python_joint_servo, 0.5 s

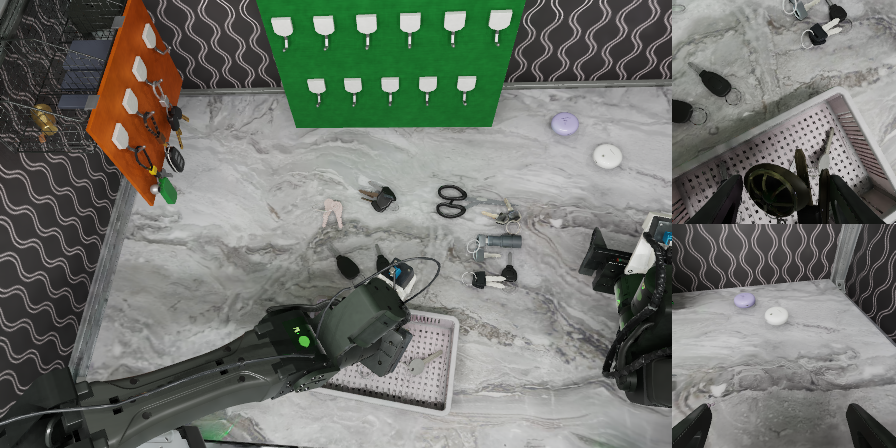R joints -2 90 14 57 6 5, 364 -343 88, 93 -16 -33, -18 -98 -4, 90. L joints -58 81 49 -25 -7 -20, 212 24 104, 40 -36 -84, -57 -82 8, 58. Camera -3 -1 868, 44 13 -89, 7 -99 -11
right.servo_j([-0.040, 1.567, 0.243, 0.992, 0.110, 0.083])
right.gripper.move(0.090)
left.servo_j([-1.008, 1.422, 0.862, -0.438, -0.121, -0.357])
left.gripper.move(0.058)

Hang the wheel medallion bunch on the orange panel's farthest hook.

left.servo_j([-0.956, 1.397, 0.874, -0.503, -0.169, -0.516])
left.gripper.move(0.054)
